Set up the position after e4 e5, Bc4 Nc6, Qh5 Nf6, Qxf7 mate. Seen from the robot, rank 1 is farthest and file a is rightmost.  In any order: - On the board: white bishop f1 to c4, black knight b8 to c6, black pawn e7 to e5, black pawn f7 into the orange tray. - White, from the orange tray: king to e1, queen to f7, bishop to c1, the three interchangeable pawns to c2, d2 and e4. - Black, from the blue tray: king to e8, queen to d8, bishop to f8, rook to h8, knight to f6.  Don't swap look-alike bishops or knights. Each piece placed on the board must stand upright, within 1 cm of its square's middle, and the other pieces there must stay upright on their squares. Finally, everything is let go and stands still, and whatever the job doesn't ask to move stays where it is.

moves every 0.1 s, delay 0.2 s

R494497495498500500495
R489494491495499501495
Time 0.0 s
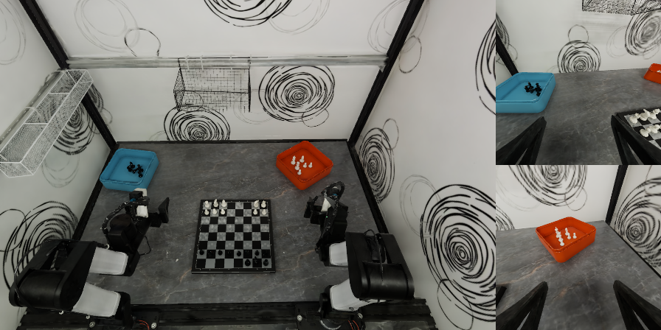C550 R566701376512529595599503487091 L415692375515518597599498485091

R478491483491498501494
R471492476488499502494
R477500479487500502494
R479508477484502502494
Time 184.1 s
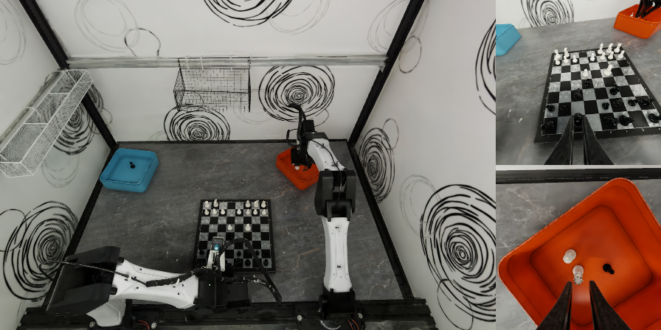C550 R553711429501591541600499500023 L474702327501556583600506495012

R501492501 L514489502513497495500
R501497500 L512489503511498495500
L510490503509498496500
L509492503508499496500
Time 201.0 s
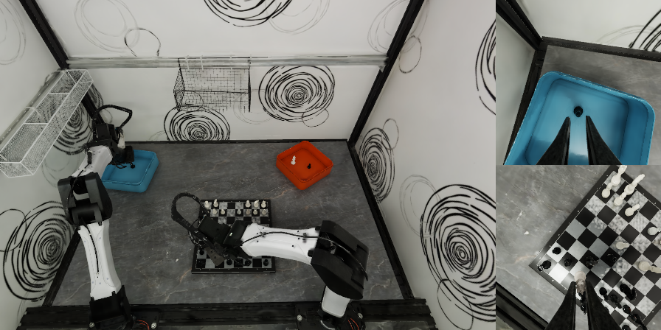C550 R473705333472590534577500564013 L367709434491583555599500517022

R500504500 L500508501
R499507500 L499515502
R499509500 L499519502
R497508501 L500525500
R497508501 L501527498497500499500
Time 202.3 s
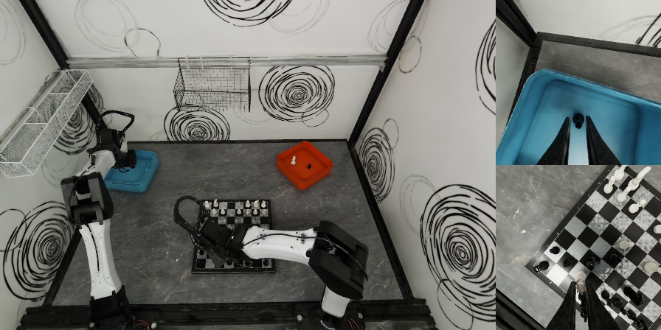C550 R474708333471589535577500564013 L367716436491582556599500517022

R499509501 L501511497
R499510501 L501511496
R499508501 L501511496
R499506501 L501511496
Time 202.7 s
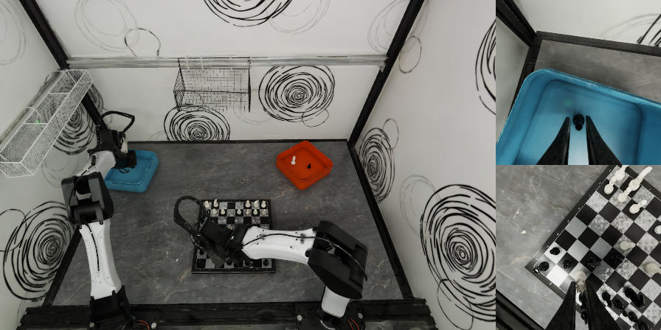C550 R473709333471589535577500564013 L366716436491582557599500517022

R499506501 L501511496
R499506501 L501511496
R499506501 L501511496
R500506501 L501511496
R500506500 L501511496
R500505500 L501508497
R500504500 L500504499
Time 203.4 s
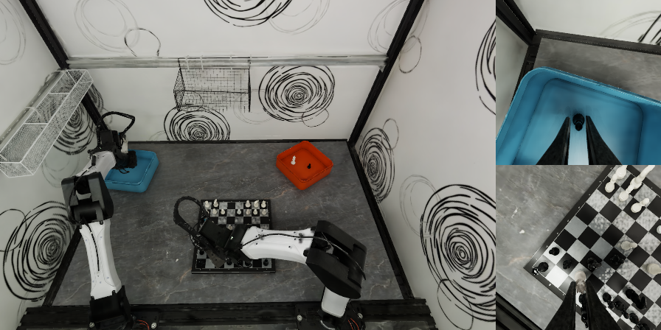C550 R473709333471589534577500564013 L367718436491583556599500517022

R500504500 L500501500
R500504500
R500503500
hold
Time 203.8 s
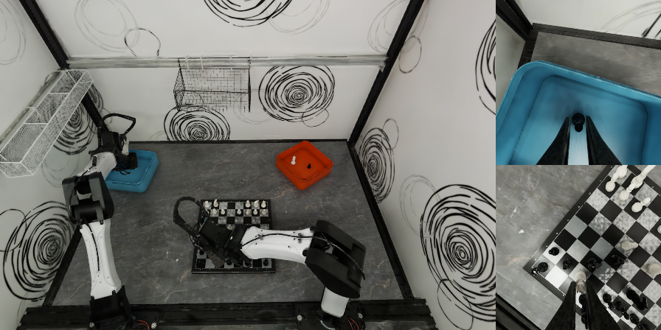C550 R473710333471589534577500564013 L367719435491583555599499517022

hold
hold
hold
R500500501501500500514 L500500500500500500495
R500500501501500500514 L500500500500500500495
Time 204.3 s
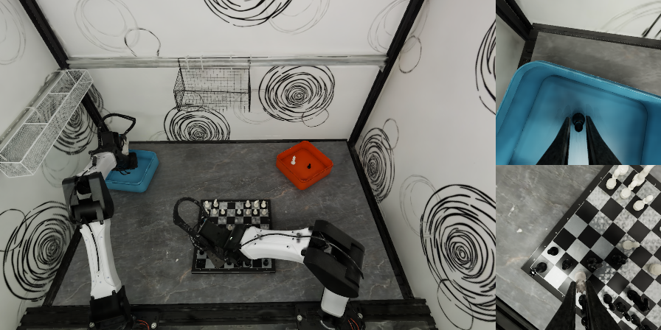C550 R473710333472590534577500564013 L367719435491583555599499517022

R500500501500500500509 L500500500500500500494
L500500500500500500494
L500500500500500500494
L500500500500500500495
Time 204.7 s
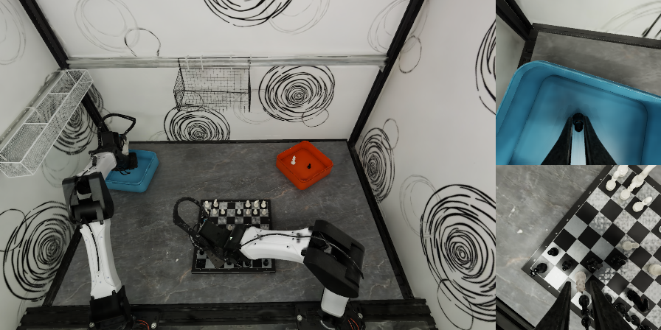C550 R473710333472589535577500564026 L367719435491583555599499517015

L500499500500500500495
L500500500500500500495
L500500500500500500495
L500500500500500500507
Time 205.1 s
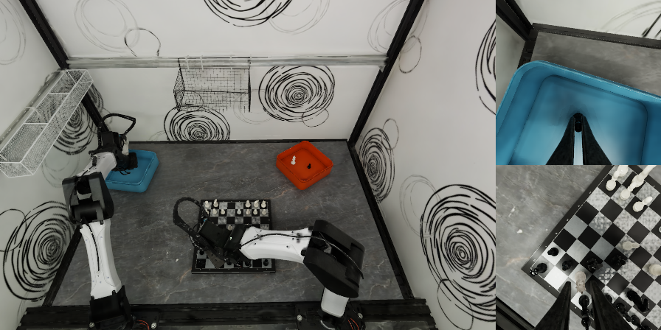C550 R473710333472589535577500564026 L367719435491583555599499517010

R500492500 L500492500
R500485499 L500484500
R501469500 L500473499
R500455502 L501461499
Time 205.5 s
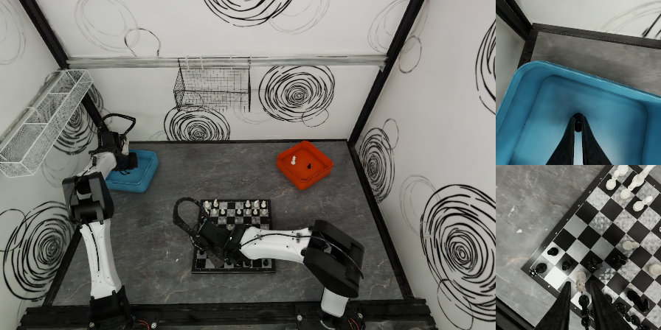C550 R473710333472590534577499564026 L367719435491583555599499517010

R508452513501501502500 L506452494501501501500
R518456522502501503500 L511446488501502501500
R527464528502502502500 L515442483501503501500
R528474529 L522439477502505501500
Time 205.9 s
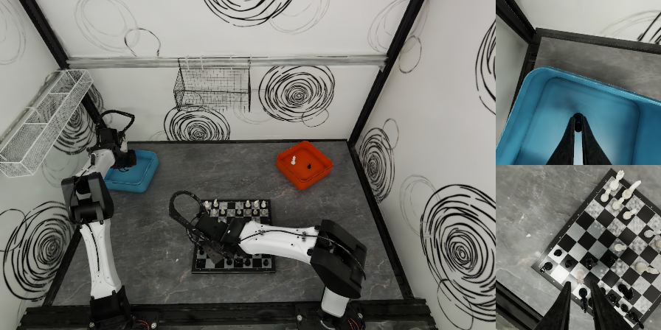C550 R473702335473590535578499563026 L367715435492584553599499517010

R524478529502499502500 L528443472503507501500
R523480530502499503500 L535451468502508501500
R514481521503498503500 L530462477502507500500
R514481521503498504500 L530469478503507501500
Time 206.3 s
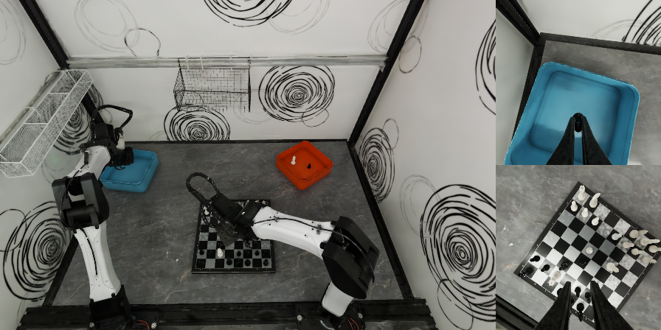C550 R483698346476590537582498558026 L371705428493585553599500514010

R515482524504498504500 L530475474503508501500
R518482530504498505500 L534477467503508501500
R514481526504498505500 L528471480505507501500
R511481526505498505500 L529468484508508501500
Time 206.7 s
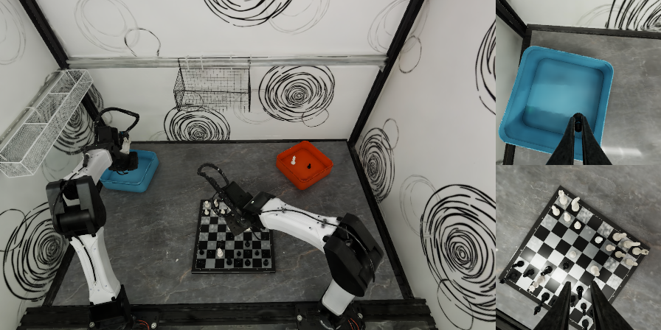C550 R490698354477590537583498556026 L380703418497586550600499507010

R511482529505497505500 L530470482508508501500
R513481535506498506500 L534477472506508501500
R510483530505498505500 L528476480506507501500
R509486529505498504500 L528475482507507501500
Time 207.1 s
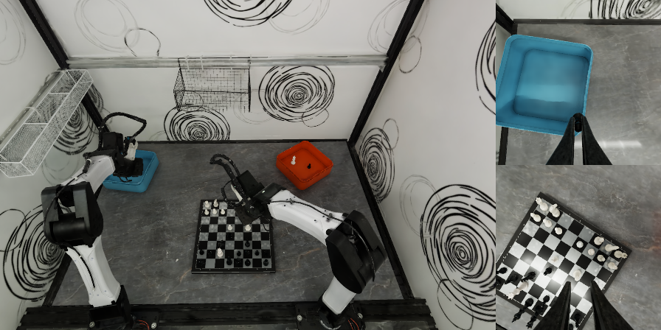C550 R497697362478589539585498553026 L388701410501586550600499500010

R510490530504497504500 L528476480507507500500
R514491535504498504500 L533480472506508500500
R511490530504499504500 L528479479506507500500
R509489530505498504500 L528478481506508500500
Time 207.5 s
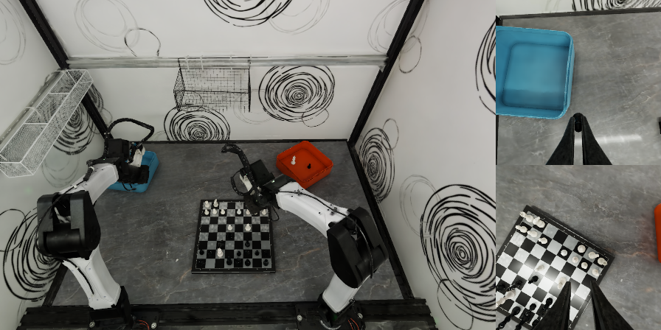C550 R504696371477588541586499551026 L397700402504586551600499493010

R510488532505497504500 L528480479506507500500
R513489537505498504500 L533484471505508500500
R512489532504499503500 L528484477505507500500
R511489530504498503500 L527482479505507500500
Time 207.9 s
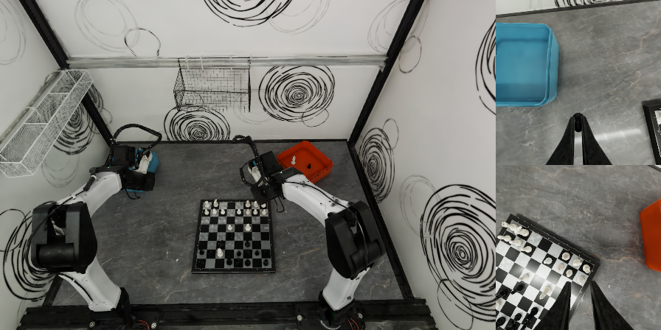C550 R510696380477587543588499548026 L405699394508586551599499486010

R511489531505498503500 L527484477505506500500
R515490535505498503500 L531486470504507500500
R513491529504498503500 L526486476504506500500
R513490530504498503500 L524485477504505500500
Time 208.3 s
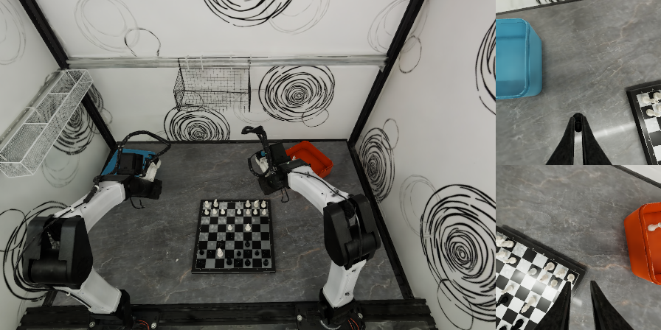C550 R516696390478586545589499545026 L414699385513585551597499477010

R512489532504498503500 L524488474504504500500
R515489536505499503500 L528491468503505500500
R513491527503499503500 L523490475503504500500
R514493526503499503500 L522489477503503500500
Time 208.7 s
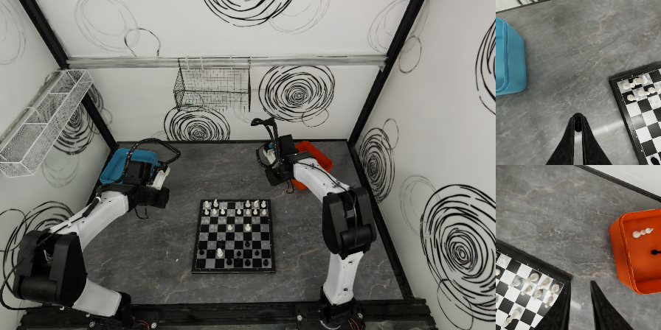C550 R522695400479585548590499543026 L424698377517585550595499469010

R514492528503498503500 L523491474502503500500
R517492534503498503500 L526493467502504500500
R514494526502498502500 L521492473502503500500
R515496524502499502500 L519493473501502500500
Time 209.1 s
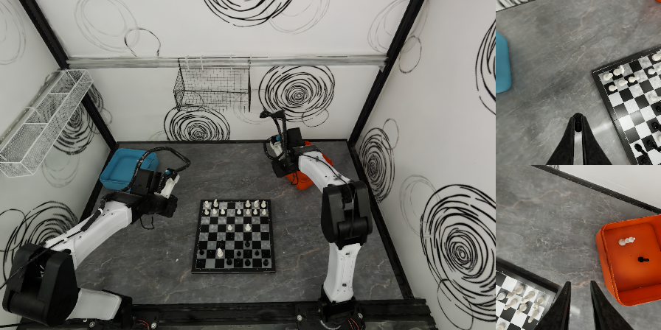C550 R529695409479584550592499540026 L433697369521584550593500462010

R514497524 L520495471500502500500
R517497531502499502500 L524497465500503501500
R513497525502499502500 L518497470
R516500523 L516496472500502501500
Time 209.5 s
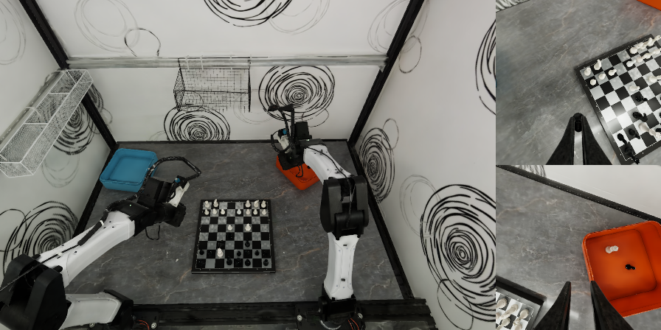C550 R535696418480583552593499538026 L442696361525583550590499455010

R515501523501499502500 L517497470500502501500
R516502530502499502500 L521498465500503501500
R513502522502499502500 L516498471
R511504517501498502500 L513498473500501501500
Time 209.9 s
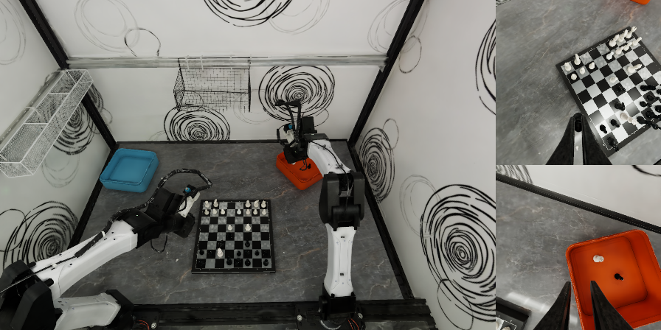C550 R541697428481582554594498535026 L451696352529583548586499449010

R508504515501498502500 L515499473500501501500
R508504519502498502500 L520499467500502501500
R506503515502498502500 L514499473
R504504509501498502500 L512503476500500501500
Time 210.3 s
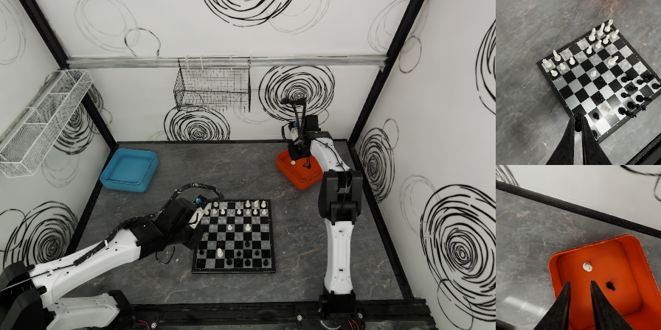C550 R546701434482582555594499533026 L460696343533583545582499443010

R502503505501497502500 L513508475501500501500
R500502506502497502500 L516511473501501501500
R499500507503497502500 L514509479
R498497507503497502500 L510510488502499500500
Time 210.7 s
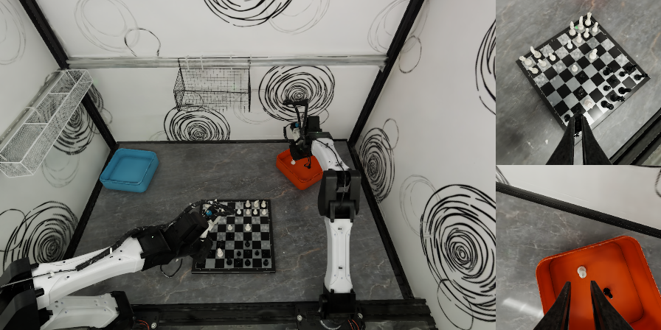C550 R549705436483582554595499532026 L467698334535584542578499437010

R498495507503497502500 L508511493503498499500
R498493506504497502500 L507513494503498499500
R498492506504497502500 L507511494
R498492506504497502500 L506506497503498498500
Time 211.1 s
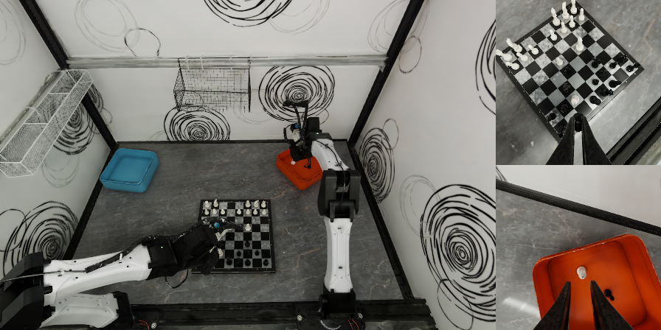C550 R549706436482582554595499532026 L471703328535585540576499435010

R498492505503497502500 L504501500503498498500
R498493505503497502500 L502501501503498498500
R498492505503497502500 L500503501503498499500
R498492505503497502500 L499506501
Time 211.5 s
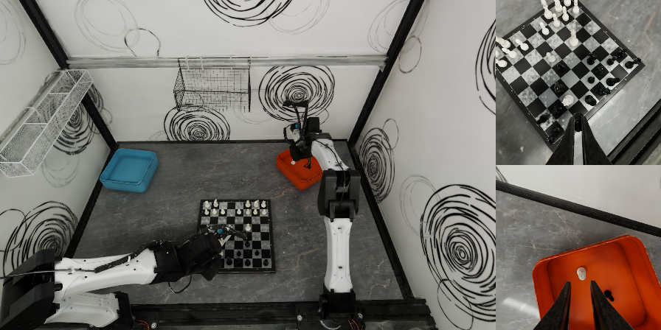C550 R549706437482582554595499532026 L473706326536584540575499434010

R498493505503498502500 L499507501
R498493505503498502500 L500506501
R498493505503498502500 L500503501
R498492505503497502500
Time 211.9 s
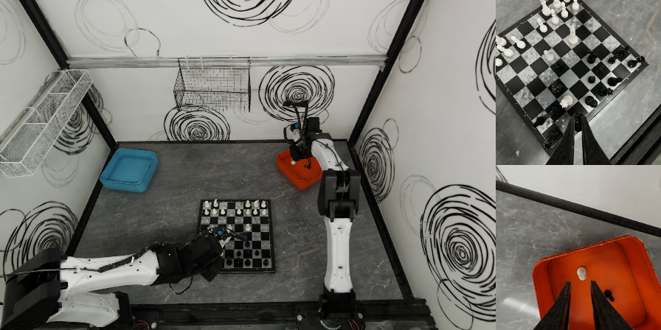C550 R549706437482582554595499532026 L474709326536584540575499434010

R499493505503498502500 L499498501
R499493505503498501500 L498497501
R499493505503498501500 L498498501
R498493505503498501500 L497498501
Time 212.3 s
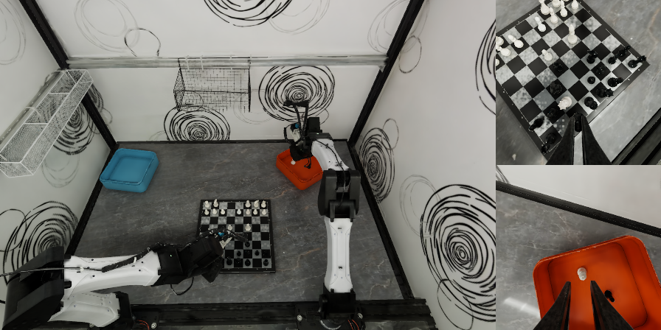C550 R549706437481582554595500533026 L474709326536584540576499434010

R498493505503498501500 L497498501
R499493505503498501500 L497498501
R498493505503498501500 L497498501
R498493505503498501500 L497498501
R498493505503498501500 L497498501
R498493505503498501500 L497498501
R498493505503498501500 L498498500
R499494504503498501500 L499497500
R500496503 L499497500
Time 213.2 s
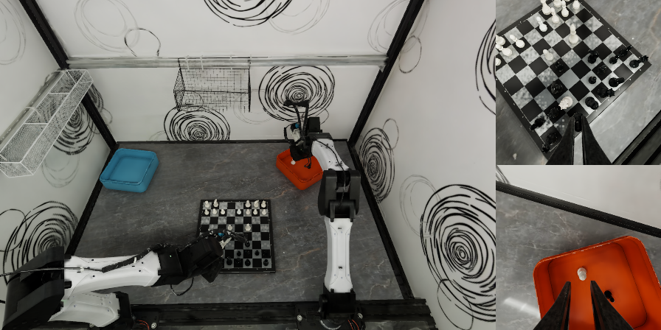C550 R549706437481582554594500533026 L474710326536584541576500435010

R500498501 L499497501
L500497500
L500497500
L500497500
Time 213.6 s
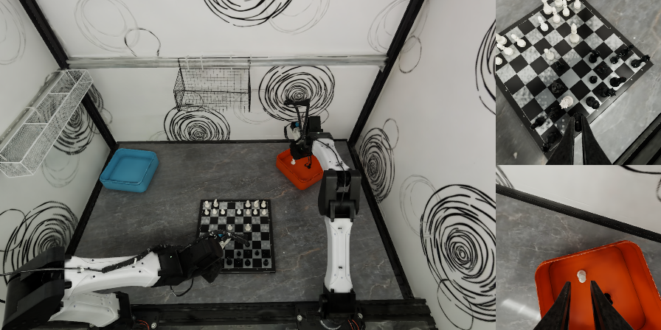C550 R548704438480580556594500534026 L473710326535584542576500436010

L500497500
L500496500
L500497500
L500497500
L500497500
L500496500
R501505500 L501502501
R502511501 L501509501
R503517501 L501517500
R503522501 L501522501
R502519501 L502516501
R501522500 L504507502
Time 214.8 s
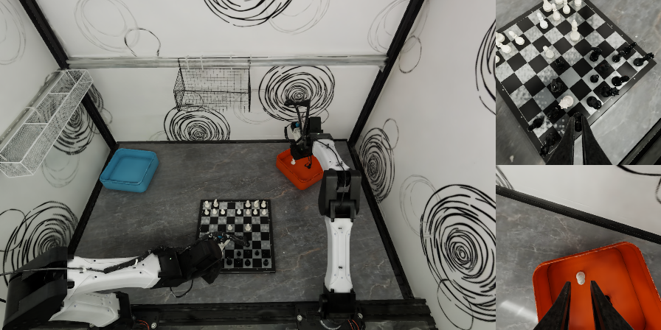C550 R549706439479580557594500534026 L473713326535583542577500436010

R500523499 L505501502
R500524498 L502502501
R500522499 L501503500
R500518499 L500504500
